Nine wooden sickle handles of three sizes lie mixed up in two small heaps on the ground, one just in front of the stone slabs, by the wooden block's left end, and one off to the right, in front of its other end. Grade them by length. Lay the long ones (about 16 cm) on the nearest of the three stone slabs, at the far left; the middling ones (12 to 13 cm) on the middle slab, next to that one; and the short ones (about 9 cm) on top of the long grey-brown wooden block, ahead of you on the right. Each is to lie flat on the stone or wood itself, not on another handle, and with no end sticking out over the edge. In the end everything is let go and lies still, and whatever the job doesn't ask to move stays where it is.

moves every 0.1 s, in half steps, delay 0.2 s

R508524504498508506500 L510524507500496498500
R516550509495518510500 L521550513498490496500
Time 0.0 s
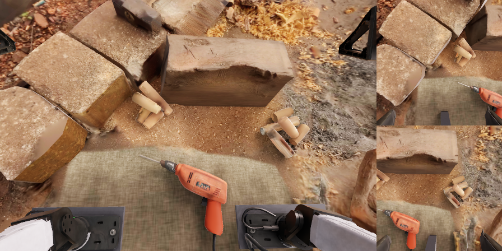C569 R569560310498589546600502501092 L423558307501587550600500499092

R529588516493540524474 L541592520498478492470
R537610518490562536474 L551618523499462490470
R537614514488576543488 L555636521497446486486
R531610516485584547500 L551642523497434482500
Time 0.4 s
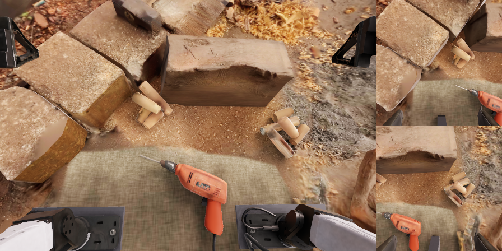C569 R573575312498591541599508486067 L429572312501587550600498502063

R529606518485590549500 L547642525497424480500
R529604518483592547500 L545644524497420480500
R527598517484596545500 L545652528499416480500
R527596517482596543500 L545654526501414480500
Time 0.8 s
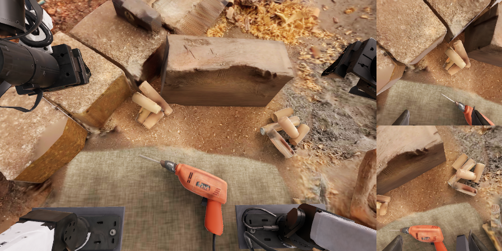C569 R579594315495594533581523446067 L441596318496587548595489528062

R527596515482598541500 L543652526503414482500
R529596516480600539500 L541650528503416482500
R529596516480602537500 L540650530505420484500
R529598516480602535500 L540650530507426486500
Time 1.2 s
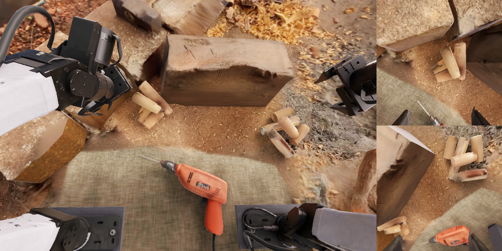C569 R584611318492596526543526414067 L451623325487588545578481560062

R529604514478602533500 L538640530509436490500
R531608514476602531500 L538626538510446493500
R533618514474604529500 L530582546514460495500
R535624518475604525500 L522552543514474497500
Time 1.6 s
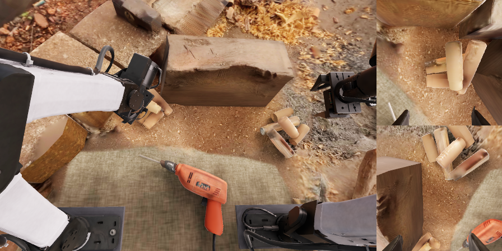C569 R589629320489598518494517402067 L458650329478590538556479580062

R535624520477596519500 L510518533512484499500
R537620526481588513500 L509502525510490499500
R533588528492562506500 L507494518508494500500
R525562521498540502500 L507494516508496500500
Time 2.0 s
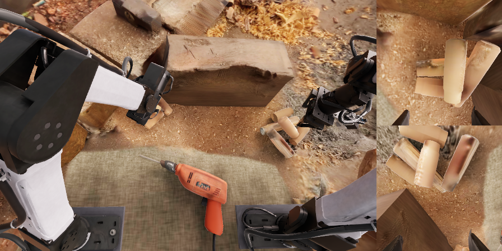C569 R592652320484598508450499413067 L460657332476589539548476585062

R519526519502522498500 L505494516506496500500
R517508517502514498500 L505496514506498500500
R515500515502510498500 L503498510
R515500515502508498500 L502500504
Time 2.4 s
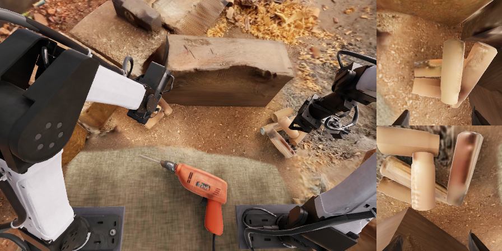C569 R593660321484598508439496421067 L460657333476588540547474585062

R515498515504506498500
R515498515504506498500
R513498513502504498500
R509498511
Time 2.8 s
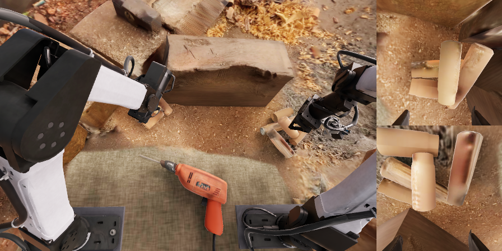C569 R594660322484598509437496422067 L461657334475588541546474585062

R506500504
hold
hold
hold
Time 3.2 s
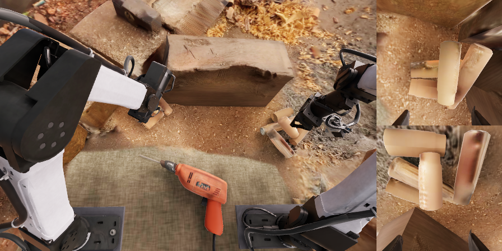C569 R595660323485598510436498423067 L461657334475588541546473585062

hold
R506522502500500496500 L503522512506502500500
R512544505500500494500 L507546524510502499500
R512578501500500492500 L507568522510504501500
R512600499498500492500 L505576520512506501500
R505592490 L505560518510508501500
R499576486496500498500 L503548510506510502500
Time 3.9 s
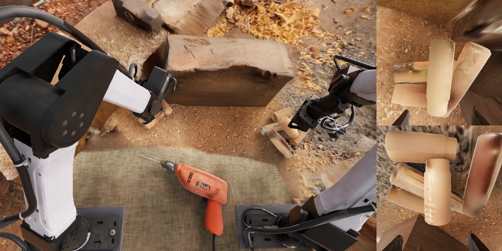C569 R597671326489599513436503423067 L463666340478584550545463581062

R502548496 L505538510508510502500
R502534500 L507536512510510501500
R502520498500500498460 L506536506508510500500
R502508498502500498460 L504536504506510502500
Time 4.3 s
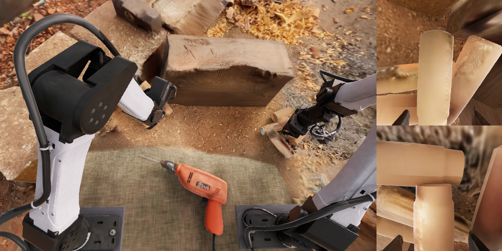C569 R597682324489599511436502423067 L465673343482580557547456576062

R502500500502500498479 L502524500502508502462
R500500496500500498484 L500516496498506504462
R504458502502500496484 L504502500500506502482
R507416510506500494484 L508498502500506498485
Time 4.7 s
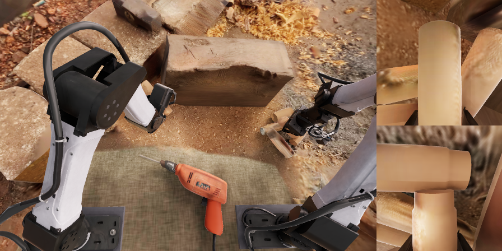C569 R597683324490599512436503423042 L464678344482578560549454574040

R507364512511480491490 L508456500502506496485
R507324518515462487490 L506416498506506496485
R501324526519434481490 L497366486502506498490
R491342524519414477490 L487330481500506500490
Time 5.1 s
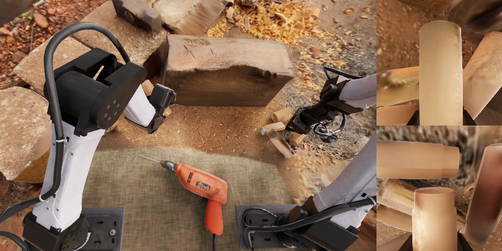C569 R598669325490599512440504420042 L464676342482578560549455574040

R481368525517400475490 L471316488496506504490
R476380535517394473490 L454324492492506508490
R471384555520390471490 L423346510485506511490
R472382569524388469490 L404358535483506511490
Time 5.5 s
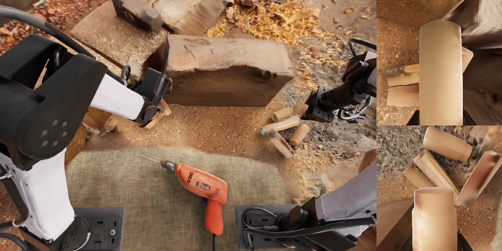C569 R596649326491599514476512404042 L461650338480582554553462576040

R470388576524388469490 L388382572483508511490
R466396580522390469490 L381402590483512511490
R461406586522390467490 L374436601481516513490
R455416590522390465490 L370476603477518515490
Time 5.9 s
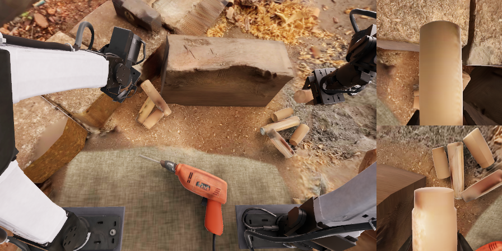C569 R592636336493598518529519406042 L442632345473587542554477581040

R451430594518392465490 L375518597473518515490
R447446595514392465490 L377536596473516513490
R442472603512394465490 L391548594477516511490
R438490607510394462490 L401556591483514509490
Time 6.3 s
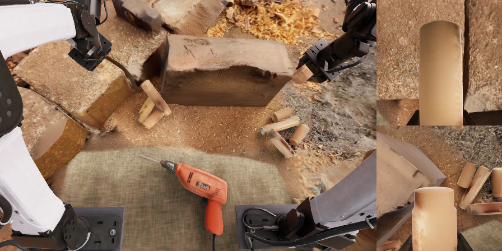C569 R585624351497597525574519436042 L420632364468589532558492581040

R436512611508400462490 L437556559490512505490
R436526613508406464490 L468552528494508502490
R456538580505432474490 L488526507496506500490
R476542545501456484490 L493502510
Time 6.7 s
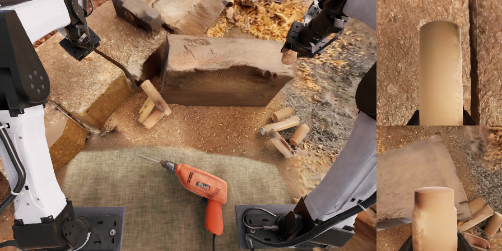C569 R576627370500595530598507479042 L408644374466590526561501579040

R491522522503476490490 L493488512
R495498520506486492490 L493486510
R495482518508490496490 L496490506
R493482514506492496490 L496492506
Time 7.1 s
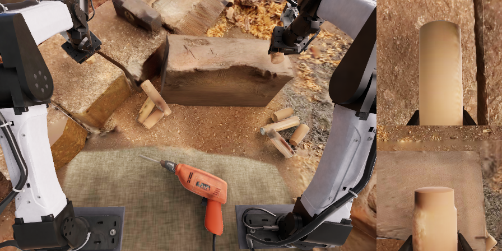C569 R574635373501596528600501495042 L408645375466590526563502578040

R491482514506494498490 L498492506
R493482514506494498490 L498494504
R491482512506494498490
R491486510504496500490 L496500498
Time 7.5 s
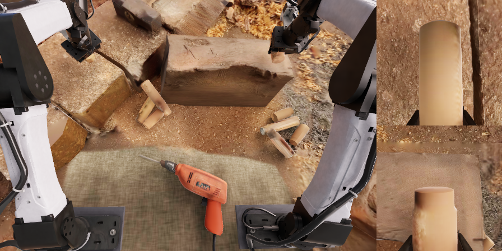C569 R574634374501596528600500496042 L408644376466590527563500577040

R492490506 L496500498
R494492504 L496500498
R494496498 L496500498
R496498498
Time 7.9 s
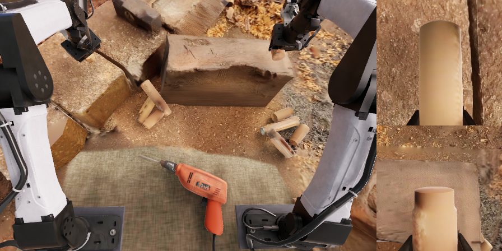C569 R573633375501595530600500498042 L408644376467590527563500577040

R498498498
hold
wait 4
R500514506 L500514502
R501528512 L498530506
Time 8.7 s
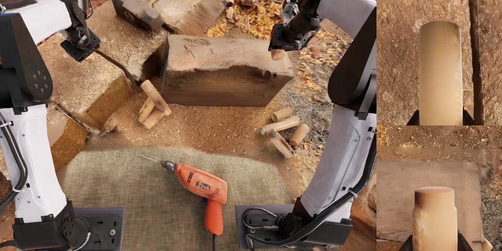C569 R573633375501595530600500498042 L408644376467590527563500578040

R501540516 L498540508
R501552516 L498548508
R501560510 L498544508
R500558508 L497534512
R500542508 L497518512
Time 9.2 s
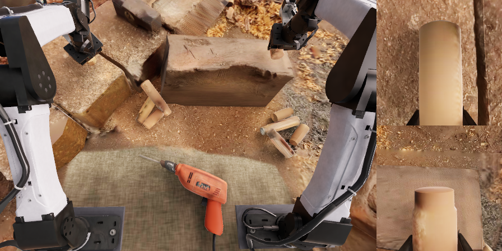C569 R573636377501595531600499498042 L408650376467591526563501578040

R500528506 L498516506
R500522504500500500521 L500514504500500500523
R500520504500500500521 L500514502500500500523
R500522500498500500515 L500514502500500500516
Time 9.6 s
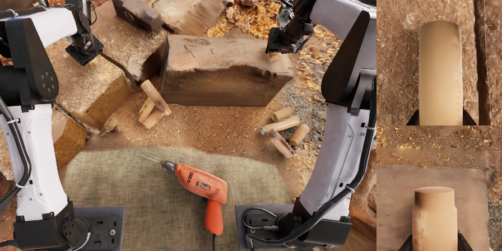C569 R574639378501595531600500498047 L407651377466590527563500578046

R500524498 L500516500
R498478492500500500500 L504464498502500500500
R499432486504500498500 L508410500506500500500
R500396464504496498500 L525382489506500500500
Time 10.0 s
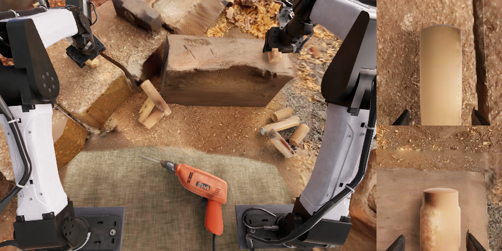C569 R574639379501595531600499498062 L407652378466590527563500578062

R503362448504494498500 L541354490512502499500
R517388411502484494505 L582380468516502495500
R531442377498474494505 L628436437513506491500
R538514350486462493500 L661496412505508484500
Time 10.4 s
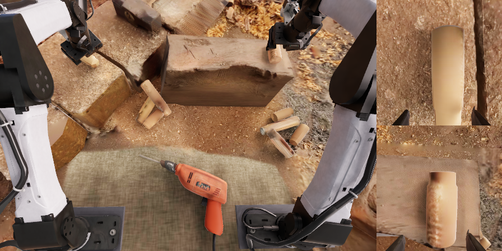C569 R573625372501595531600498501064 L410639374467590527563500577062

R549556340478454493500 L670530401499508482500
R547572342478446493500 L662536401499506478500
R540572348482440495500 L655528406503506476500
R536568356486436497500 L655524412507504476500
